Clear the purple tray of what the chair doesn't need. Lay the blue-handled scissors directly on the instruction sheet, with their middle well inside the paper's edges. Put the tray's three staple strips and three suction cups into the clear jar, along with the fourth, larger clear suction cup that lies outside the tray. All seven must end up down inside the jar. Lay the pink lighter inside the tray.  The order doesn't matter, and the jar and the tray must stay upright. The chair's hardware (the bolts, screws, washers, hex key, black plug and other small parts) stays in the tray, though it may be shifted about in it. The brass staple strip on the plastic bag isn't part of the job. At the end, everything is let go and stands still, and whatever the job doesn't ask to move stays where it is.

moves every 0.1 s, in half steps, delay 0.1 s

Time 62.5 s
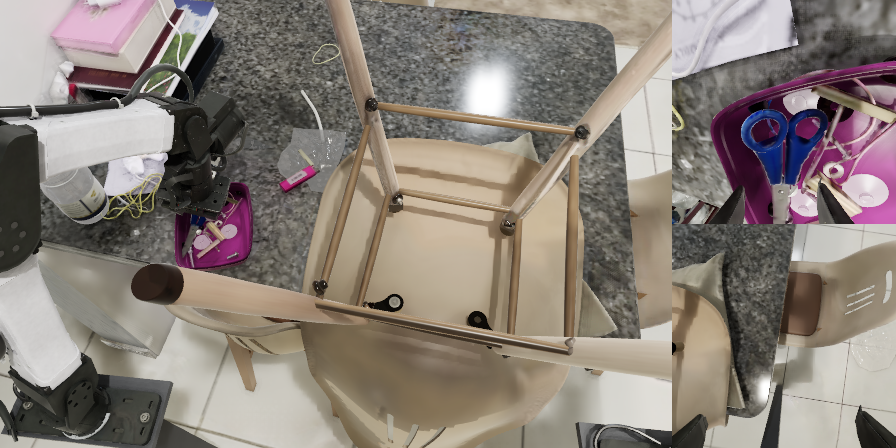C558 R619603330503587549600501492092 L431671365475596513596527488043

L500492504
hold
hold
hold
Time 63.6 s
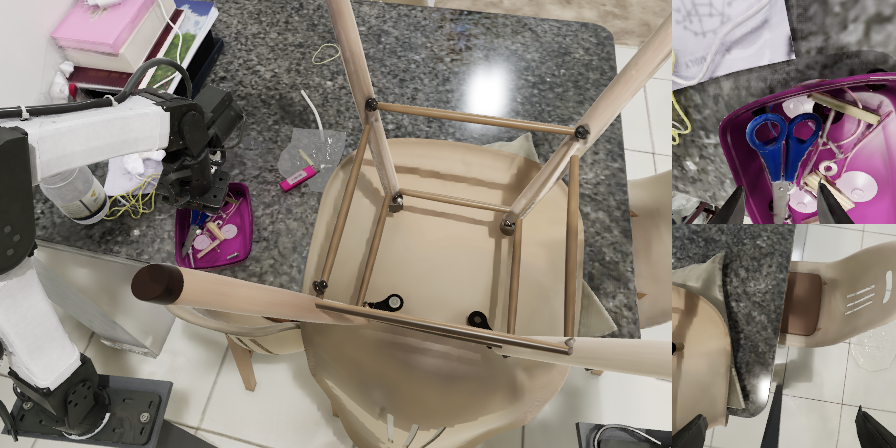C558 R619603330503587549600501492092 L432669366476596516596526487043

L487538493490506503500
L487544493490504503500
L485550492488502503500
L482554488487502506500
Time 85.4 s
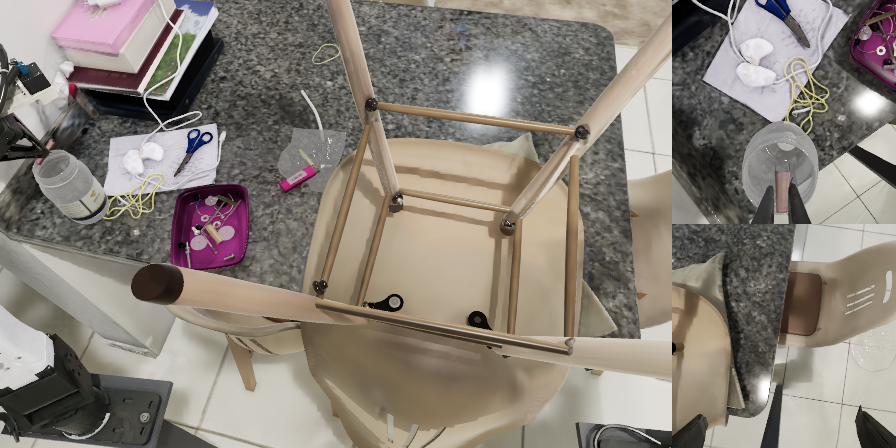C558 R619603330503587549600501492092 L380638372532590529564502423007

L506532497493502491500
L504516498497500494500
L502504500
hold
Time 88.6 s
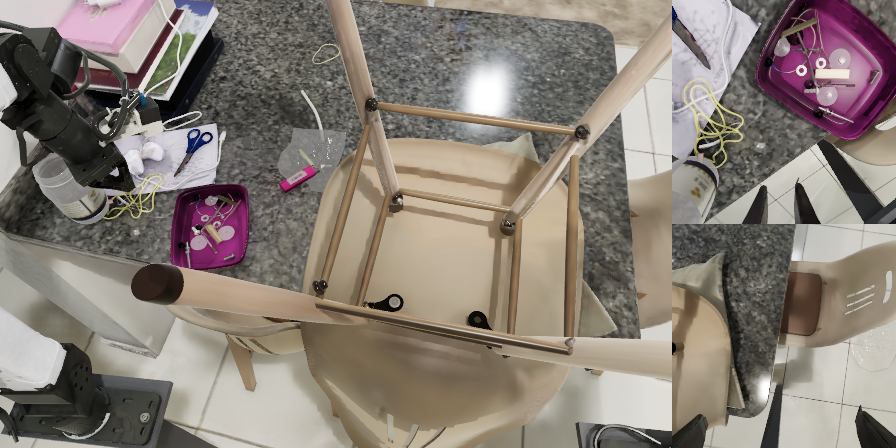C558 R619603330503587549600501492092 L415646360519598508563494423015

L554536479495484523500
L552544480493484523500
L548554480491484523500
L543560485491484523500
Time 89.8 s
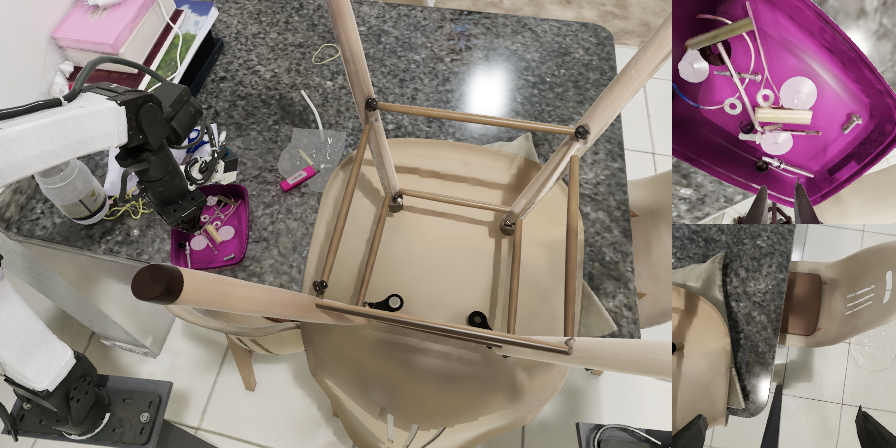C558 R619603330503587549600501492092 L433666353502600497570496428015

L500520498503498508500
L500520498503498508500
L500516498503498508500
L498510500503498508500
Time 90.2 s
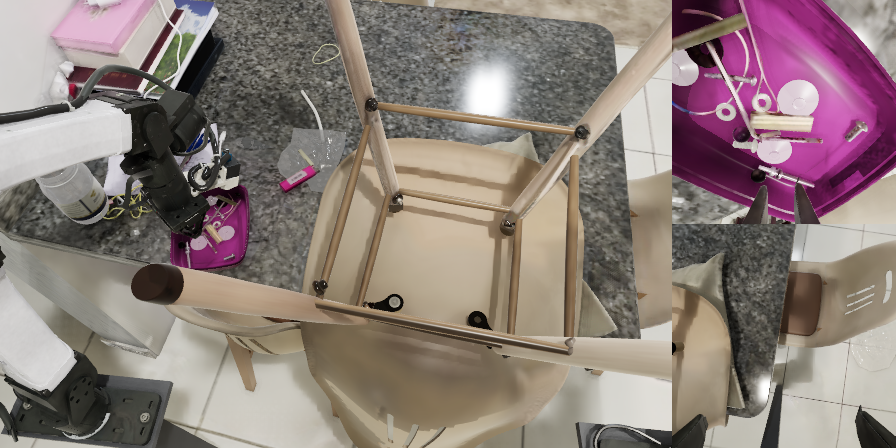C558 R619603330503587549600501492092 L433669352502600497570496429015

L498506500503500508500
L498504502503500506500
L500504502503500506500
L500504502503500506500
L498502502503500506500
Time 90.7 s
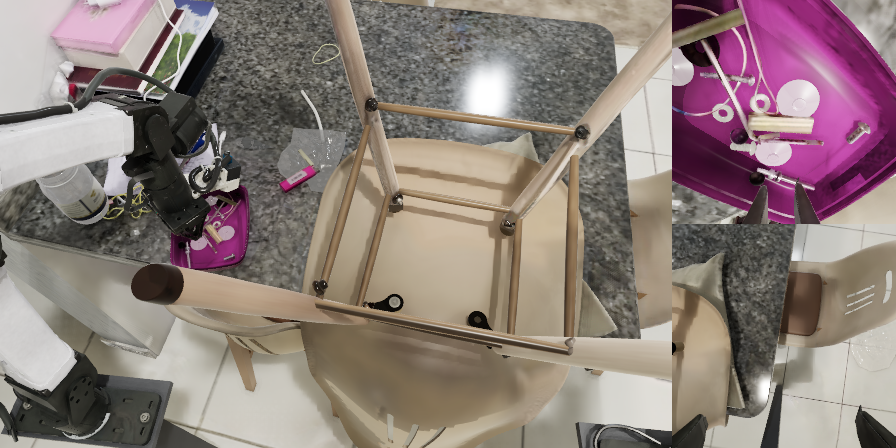C558 R619603330503587549600501492092 L433670352502600497570496429015

L498502500503500506500
hold
hold
hold
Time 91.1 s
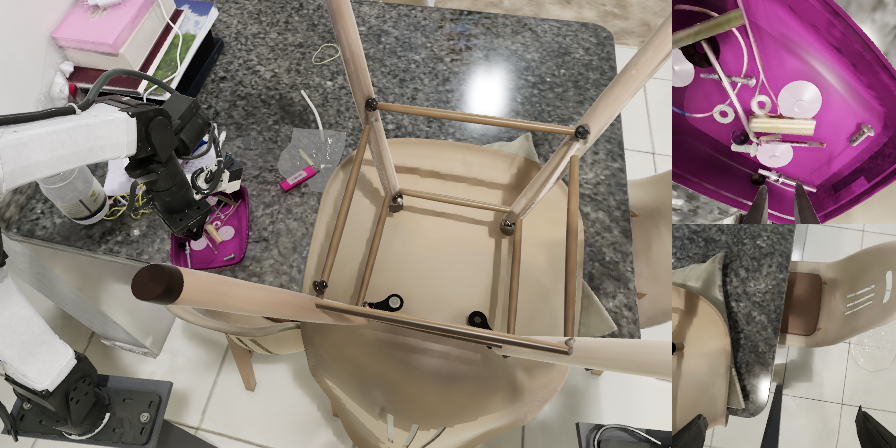C558 R619603330503587549600501492092 L433670352499600498570499428015

hold
hold
hold
L496512498
L490522497
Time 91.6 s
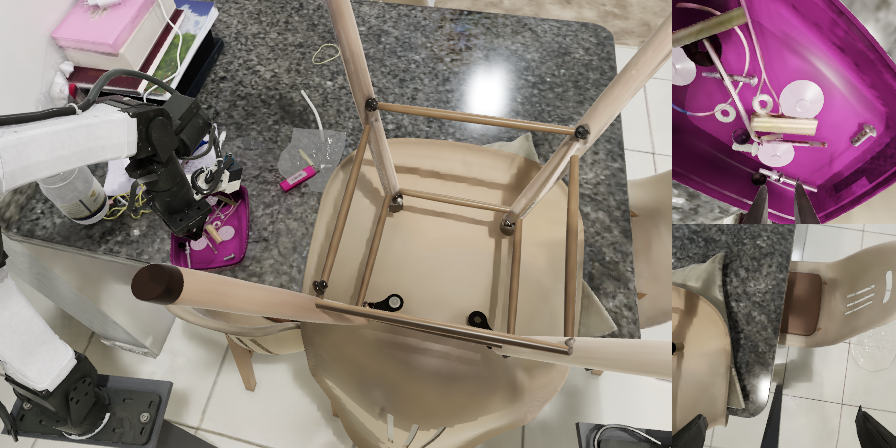C558 R619603330503587549600501492092 L433670353499600499570500429015

L487524495
L490522497
L494520503
L496520502
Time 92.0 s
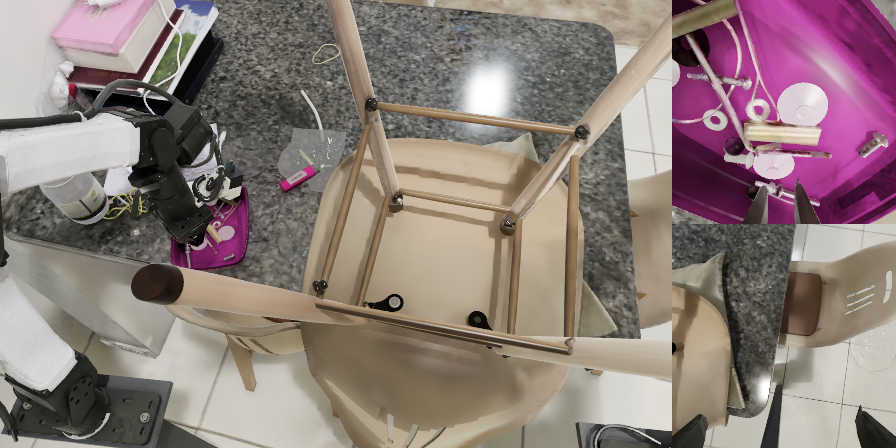C558 R619603330503587549600501492092 L432674352499600499570500429015

L496516502
L496510502
L494504503500500500519
L494502503500500500519
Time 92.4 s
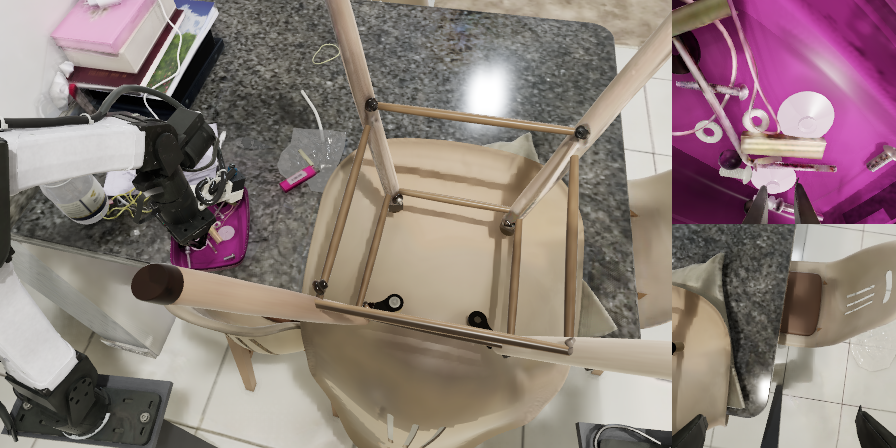C558 R619603330503587549600501492092 L433676352499600498570500429023

L494502503500500500509
L496500502
L496500502
L496500500
L496506502
L496512502
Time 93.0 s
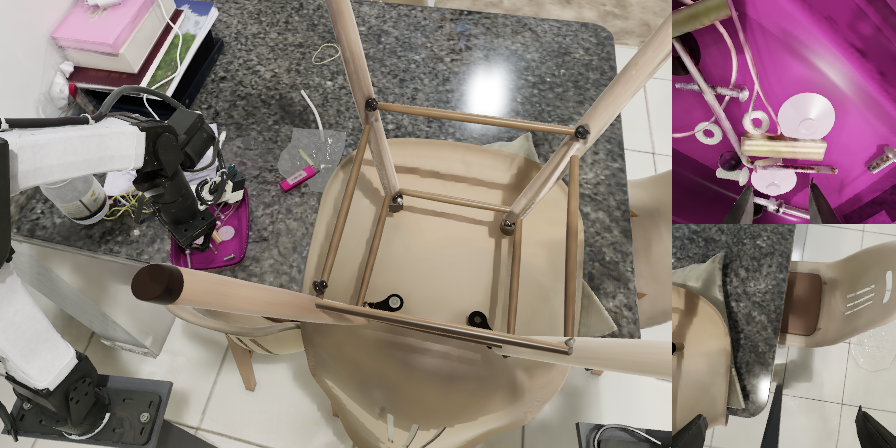C558 R619603330503587549600501492092 L433676352499600499570500429033

L496516500
L496510498
L496504500
L496504500
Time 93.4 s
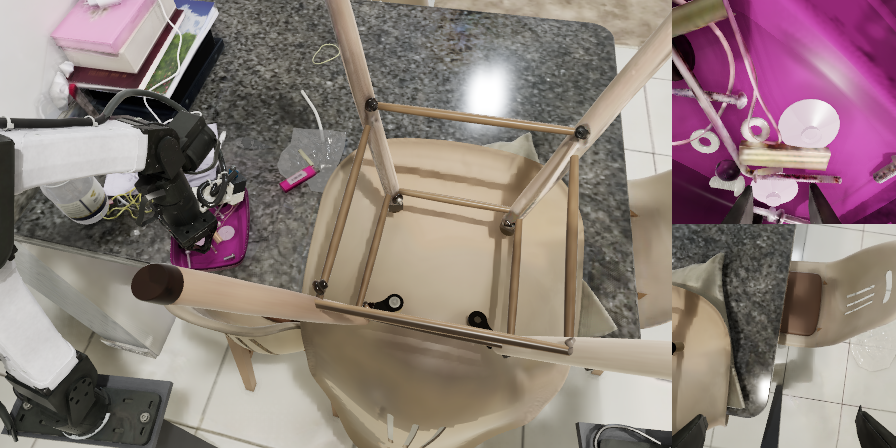C558 R619603330503587549600501492092 L433678352499600499570500429033

L496504500
L496504500
L496504500
L496504498
L496504498
L496504498498500500484
L496504498498500500484
L498504496498500500492
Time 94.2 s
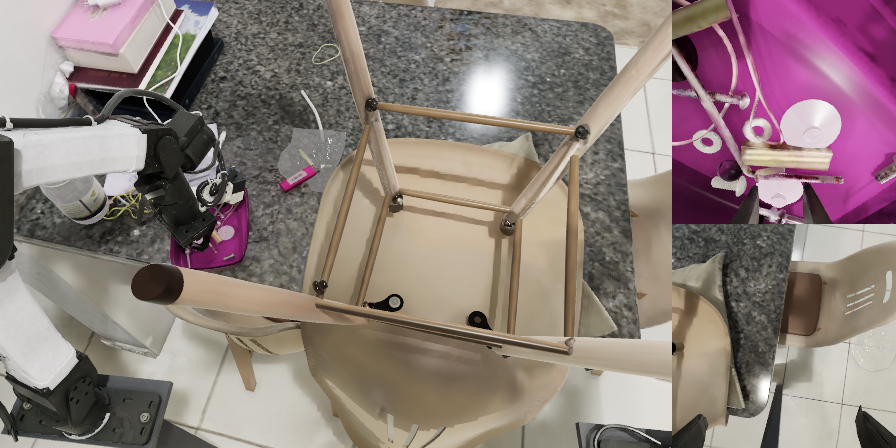C558 R619603330503587549600501492092 L432678353499600499570500428023

L500504496
L500504496
L500504496
L502484498504500500500
L504464500510500497500
L504442500508500497500
L504420502508500497500
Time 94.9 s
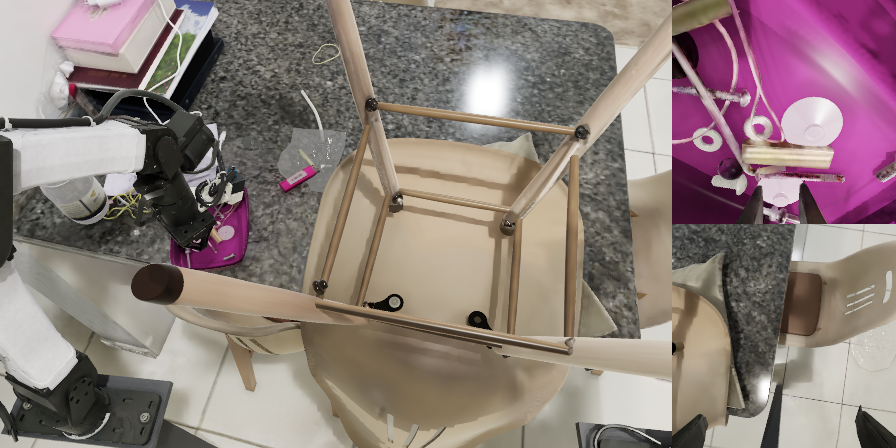C558 R619603330503587549600501492092 L432678352499600498570500428020

L512408515508500497500
L518402532510500497500
L520422536513500494500
L518444532515500494500
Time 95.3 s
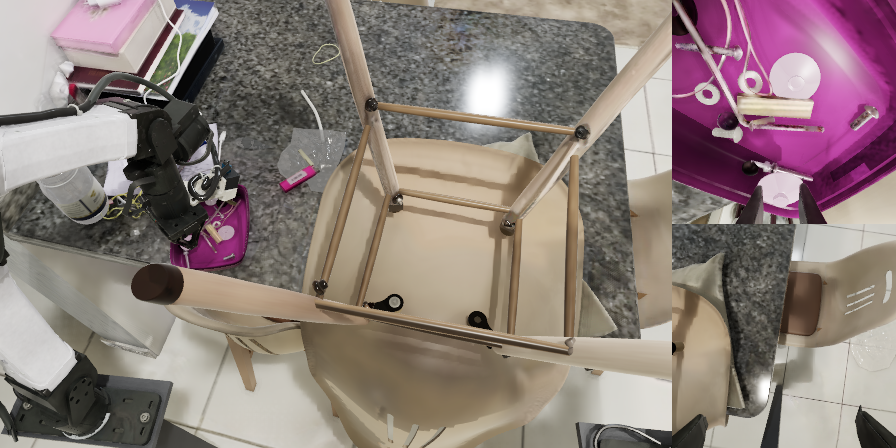C558 R619603330503587549600501492092 L431670350497600493570497429020

L515460524513500494500
L515460522513500494500
L515460522513500494500
L515460522513500494500
L512466519511500495500
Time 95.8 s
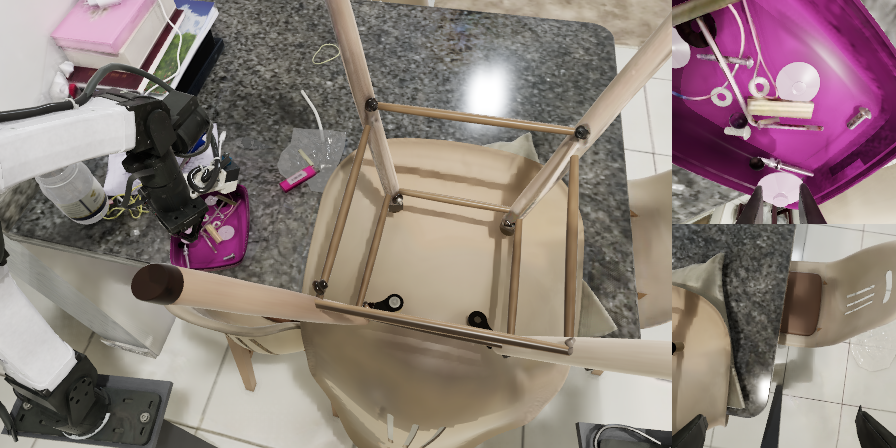C558 R619603330503587549600501492092 L432668351497600494570498429020

L507476511510500497500
L505486505
L502496500
hold
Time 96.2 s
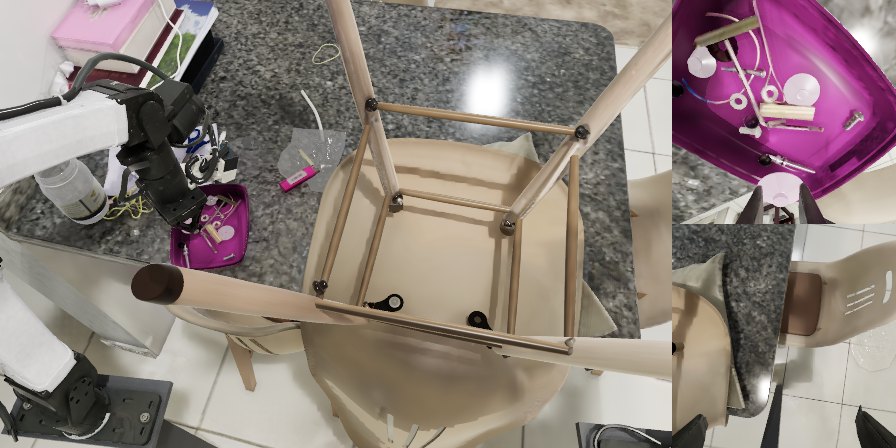C558 R619603330503587549600501492092 L432664353499600499570500428020

hold
hold
L477476507502488500500
L452452516506476497500
L429424531511464495500
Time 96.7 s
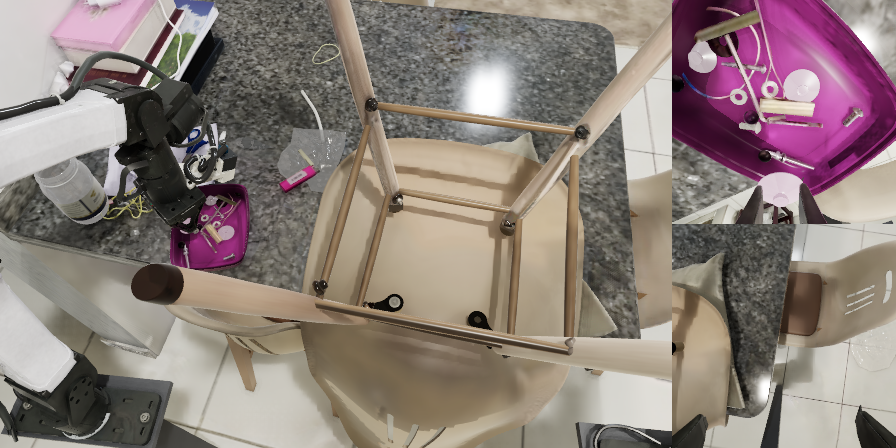C558 R619603330503587549600501492092 L431662353499600498572500430020

L414412540515456494500
L410414541515454492500
L408422539513452492500
L413440535511458493500
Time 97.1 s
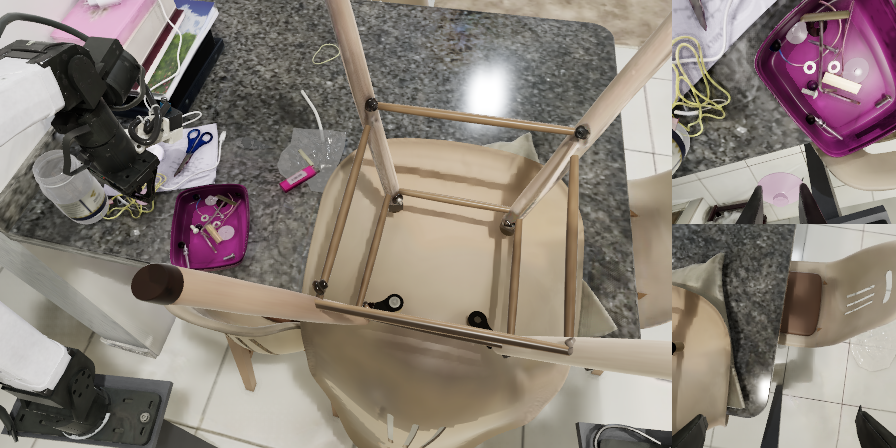C558 R619603330503587549600501492092 L414646360500600506588503452020

L421454532511462495500
L431466526509468493500
L431476526507470493500
L427486529507472491500
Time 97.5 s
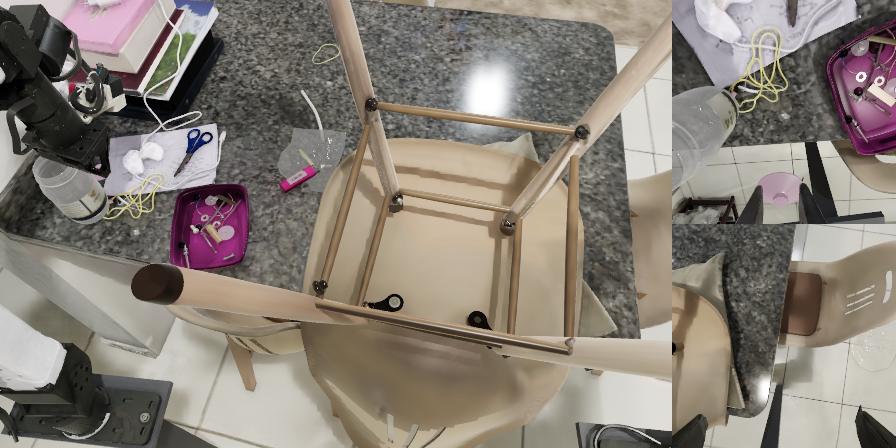C558 R619603330503587549600501492092 L402639364499599512595505469020

L425496529505472491500
L447508525499480492500
L454518524499484490500
L458522523499484490500
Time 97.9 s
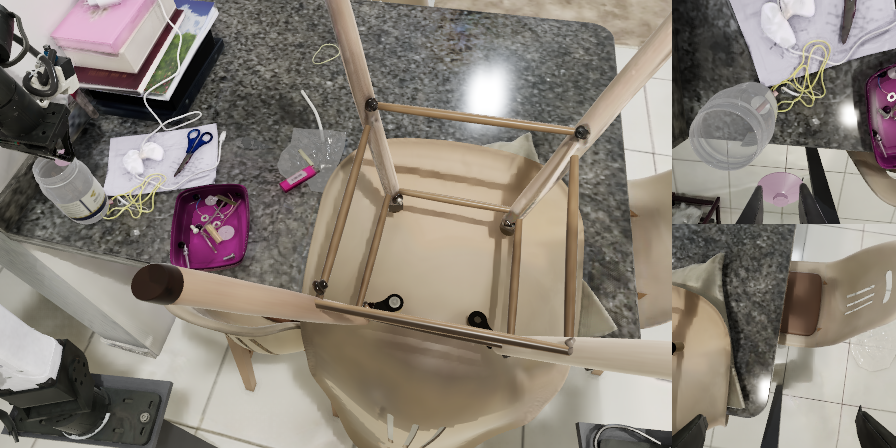C558 R619603330503587549600501492092 L390635368498598517599505484020

L456522523501482490500
L463520527501486492500
L471520524501488492500
L480526518501492492500
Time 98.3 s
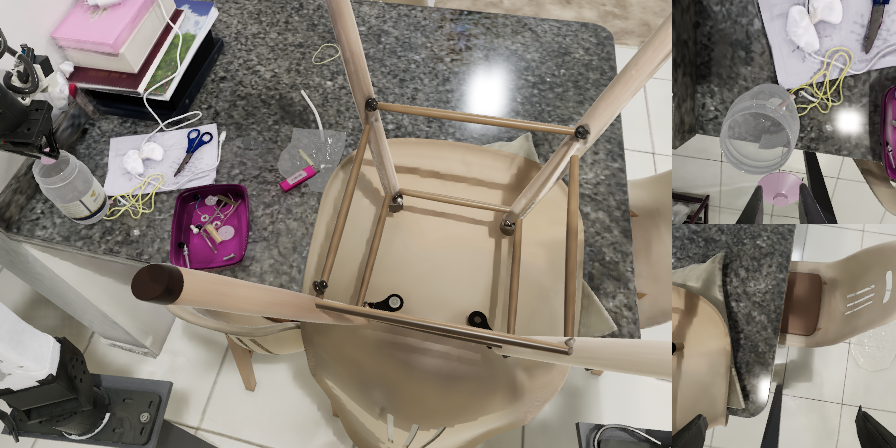C558 R619603330503587549600501492092 L383635370498598518600503492020

L488530516499496492500
L493536511497498492500
L495542507495498493500
L495548505493498493500
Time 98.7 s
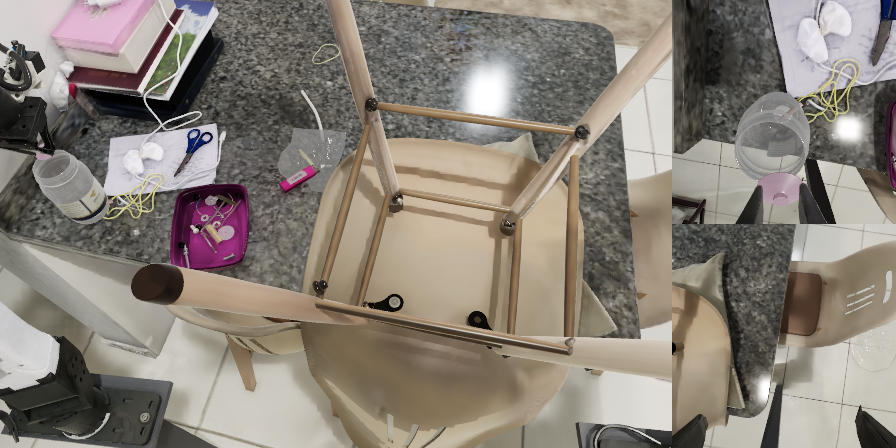C558 R619603330503587549600501492092 L381635372498598522600504495020

L496556498491498491500
L498552496489500491500
L500548496489500491500
L502542496491500491500
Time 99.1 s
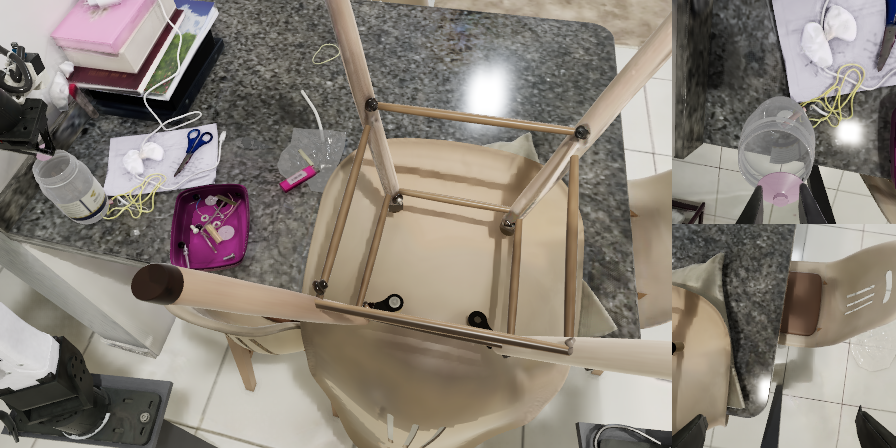C558 R619603330503587549600501492092 L380637373497597523600504495020

L502540496491500491500
L502540496491500493500
L502540496491500493500
L502534496491500493500
L502520498495500495500
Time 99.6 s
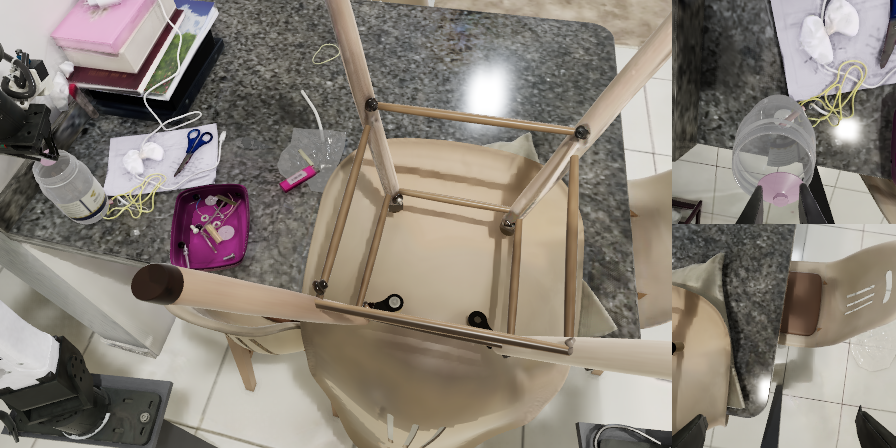C558 R619603330503587549600501492092 L380640373499598520600502496020

L502508500
hold
hold
hold
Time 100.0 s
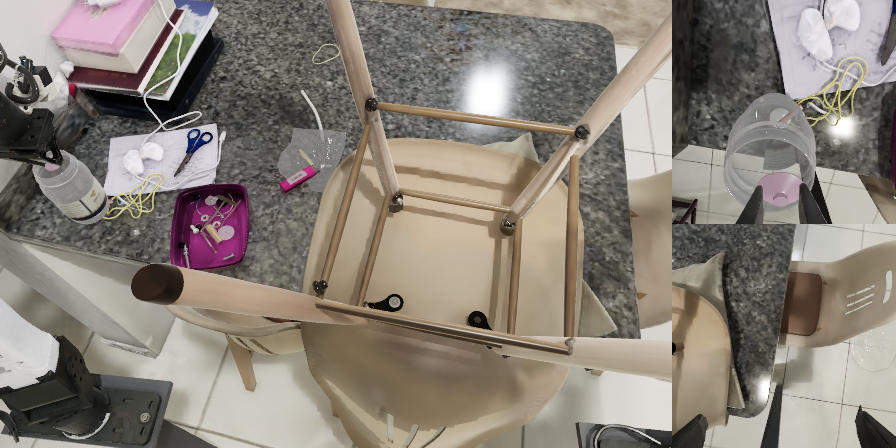C558 R619603330503587549600501492092 L380642372501598519600500496020

hold
L498508500
L498518500
L498514498498502500507
L500506496498502500507
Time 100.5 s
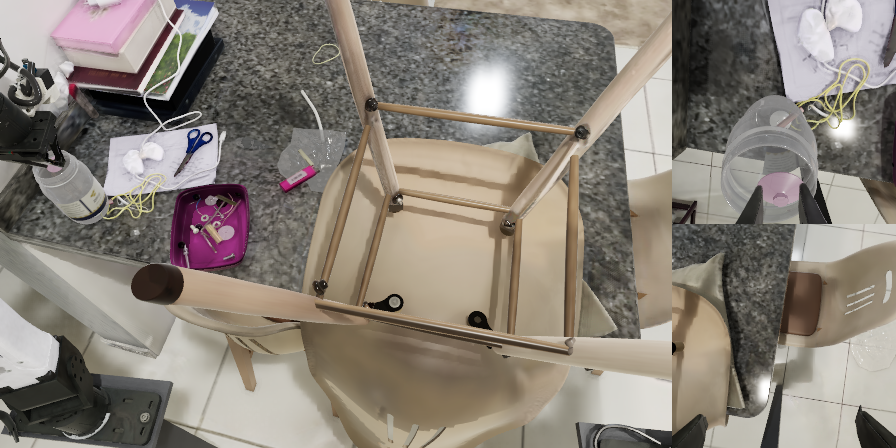C558 R619603330503587549600501492092 L380644373501598519600500496021

L498500500500502502505
hold
hold
hold
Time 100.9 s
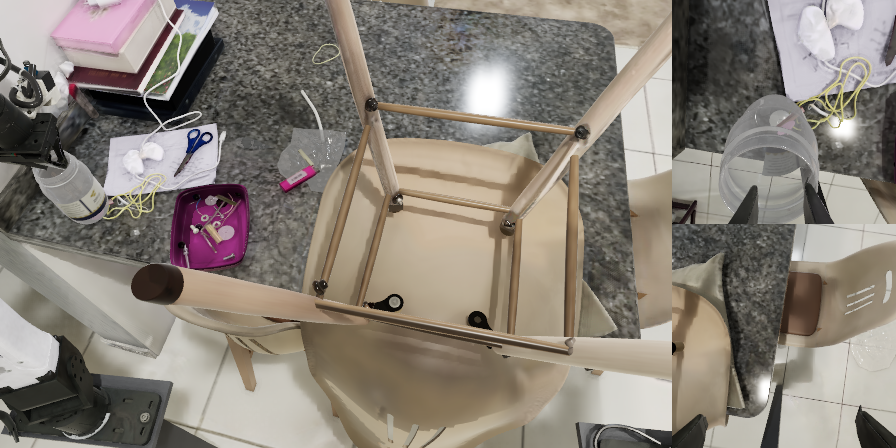C558 R619603330503587549600501492092 L380645373501598519600500496026

L498482500
L498464502
L526462499498490500500
L553464504502480502500
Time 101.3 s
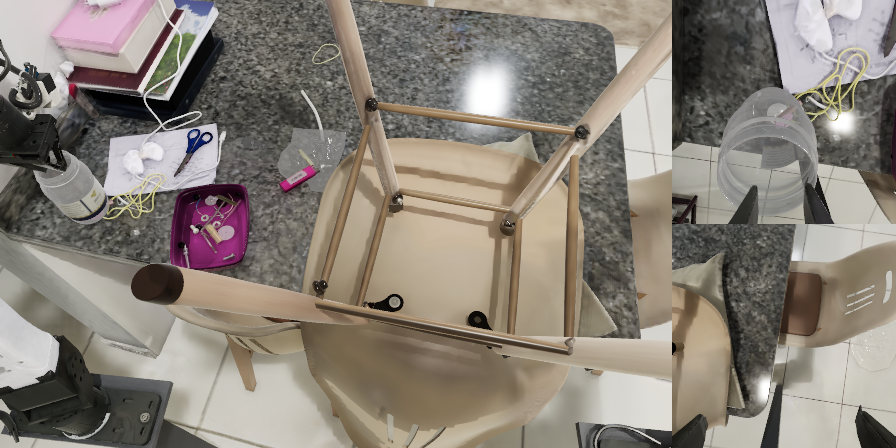C558 R619603330503587549600501492092 L381644371502599516600499496026

L554474500502478502500
L566476494502472502493
L571476484500466502493
L584480476498462502495
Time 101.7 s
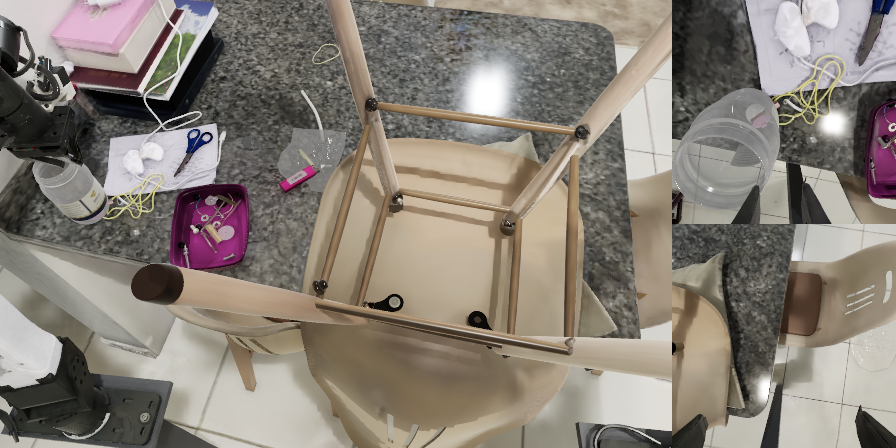C558 R619603330503587549600501492092 L392642371502599515600497504021

L558482479500466504500
L554490479500464504500
L558496477498460504500
L576500475498460502500
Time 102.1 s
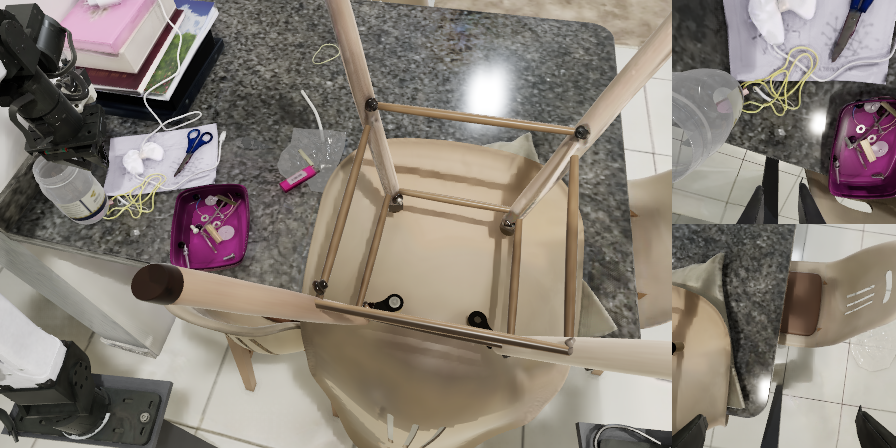C558 R619603330503587549600501492092 L401642369500599512599498516020

L578506477498458502500
L576512477498454502500
L574516479498454504500
L549512486500462504500
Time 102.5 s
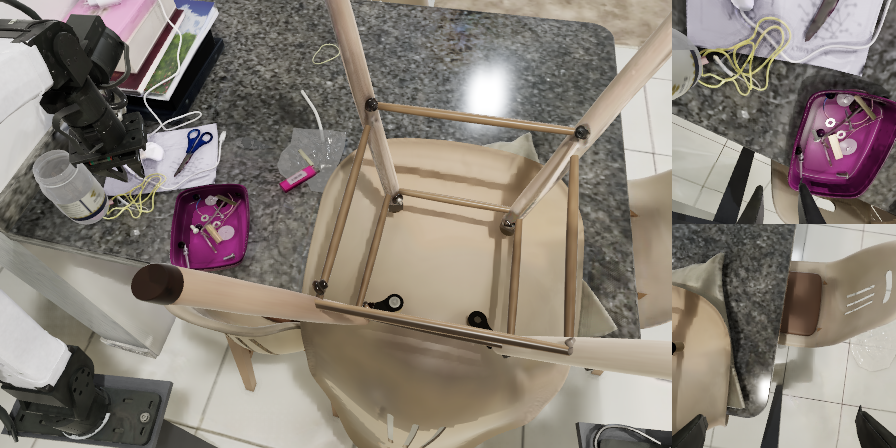C558 R619603330503587549600501492092 L415645366499600508595499531020

L545522491500462504500
L549536490498462504500
L565546486495462505500
L547536486495468505500
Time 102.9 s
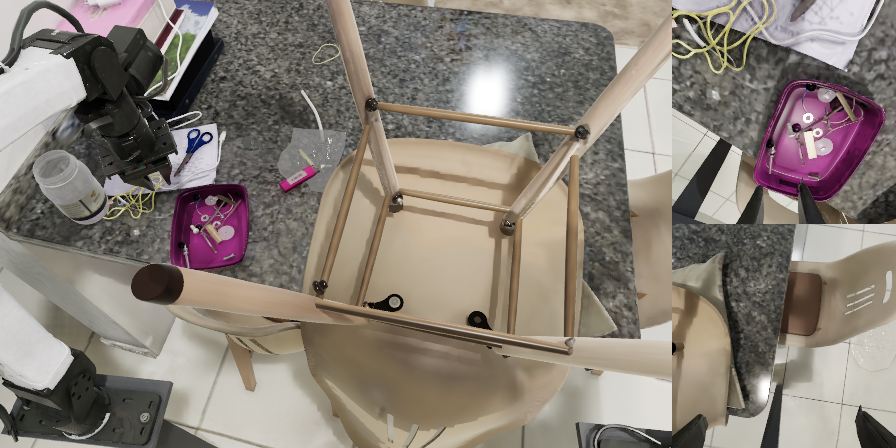C558 R619603330503587549600501492092 L425649364498600507589498545020

L541542489497466504500
L541544491498466504500
L545550489497468504500
L537544488497472506500
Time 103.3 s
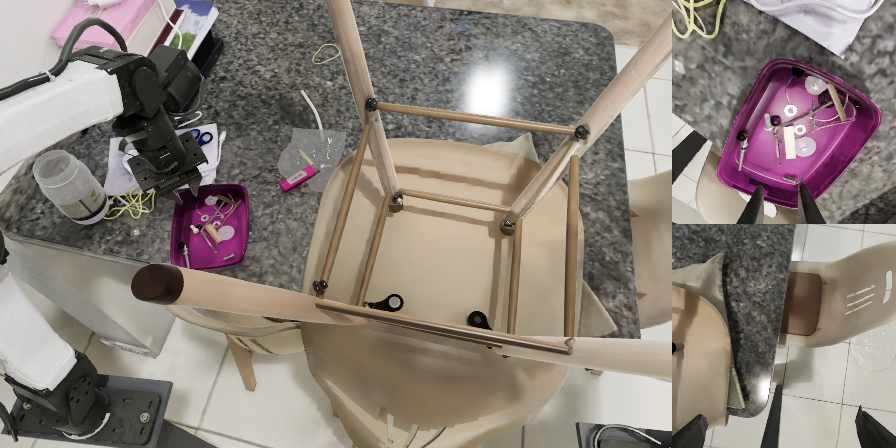C558 R619603330503587549600501492092 L433656363498600505583499557020

L521538491499478506500
L509536493501486506500
L501534494501490506500
L499530494499494506500
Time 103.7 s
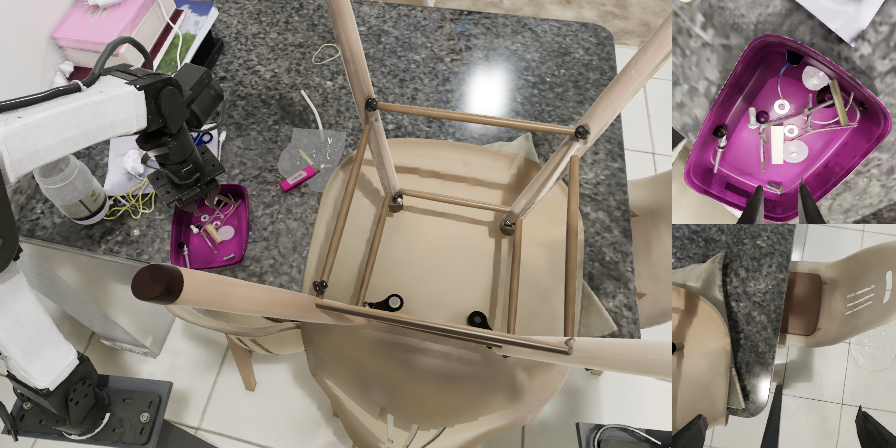C558 R619603330503587549600501492092 L436663362497600503577500564020

L502524496499496506500
L502522496501498506500
L502522496501498506500
L501522494501498506500
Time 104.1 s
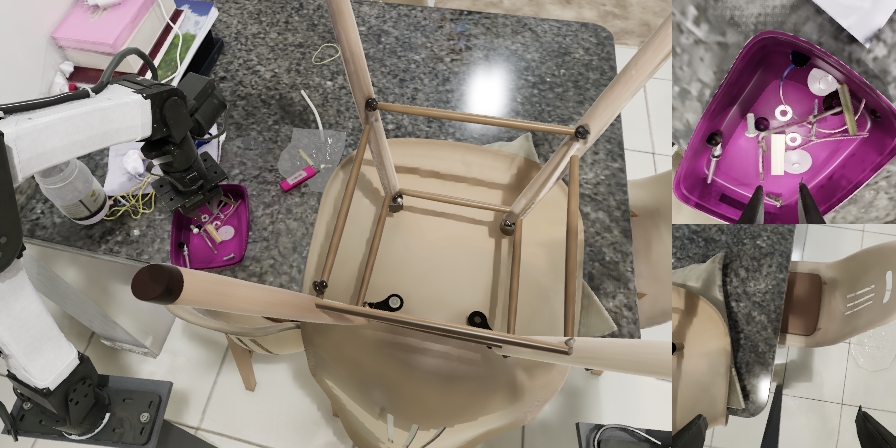C558 R619603330503587549600501492092 L436666361497600503576500565020

L503520496501498506500
L501514494499498506500
L502508496499498506500
L502506496501500506500
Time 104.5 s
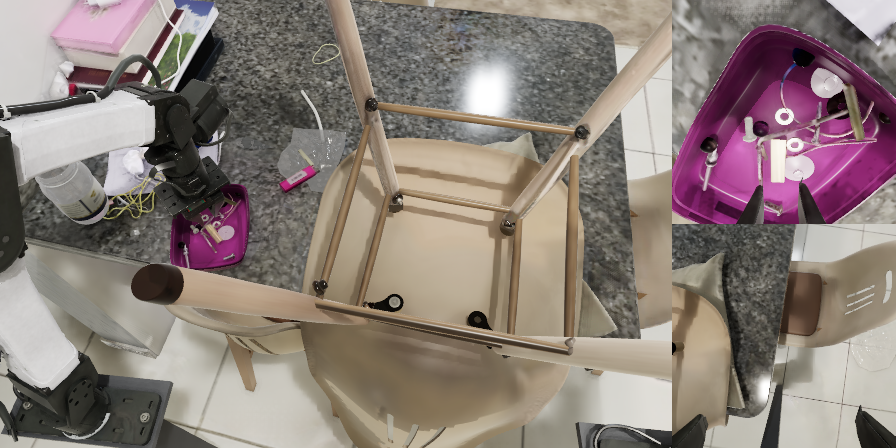C558 R619603330503587549600501492092 L436669361497600503576501565020

L502504498501498506500
L502504496501500506500
L502502498501500506500
hold
hold
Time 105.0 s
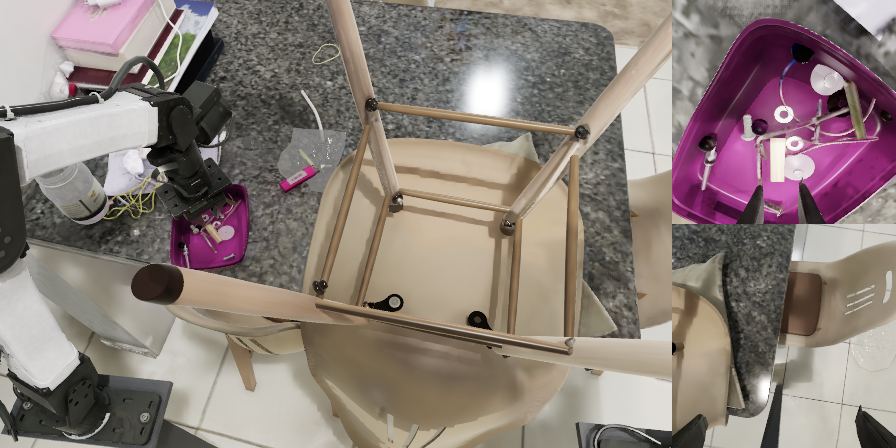C558 R619603330503587549600501492092 L437669360496600503576502565020

hold
hold
hold
hold
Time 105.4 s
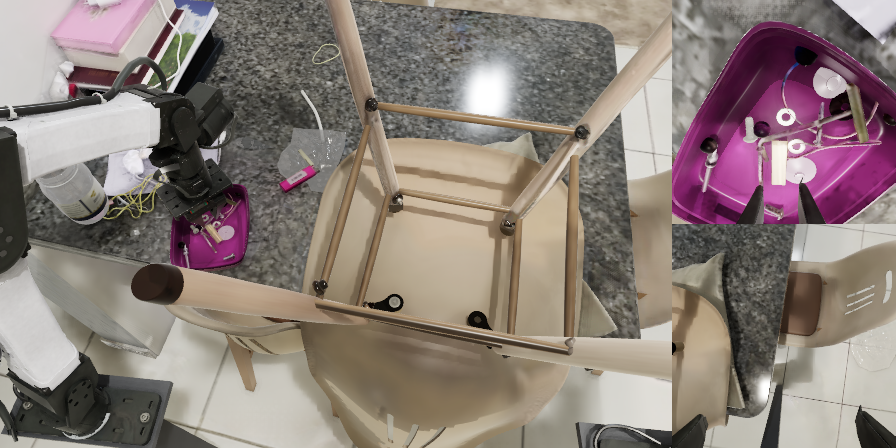C558 R619603330503587549600501492092 L436669361494600503576502565020

hold
L498512498
L496522497500504500500
L491530493
L491528491
L491526495
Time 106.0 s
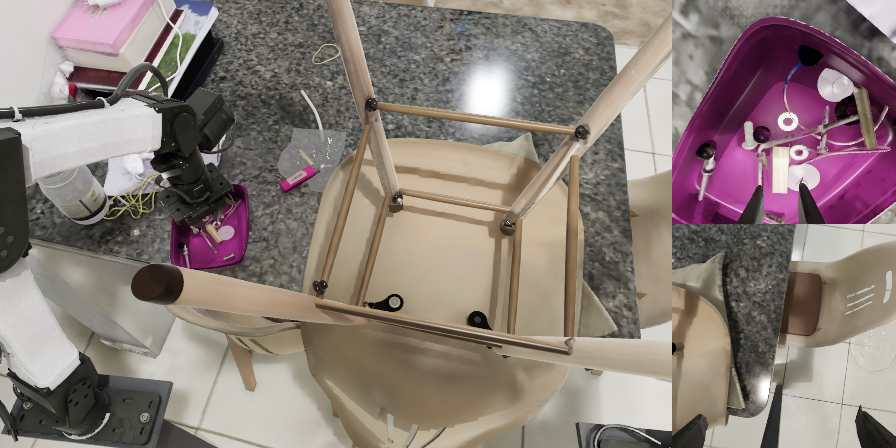C558 R619603330503587549600501492092 L436672360494600503576502565020

L494522499
L494522503
L494522503
L494520501
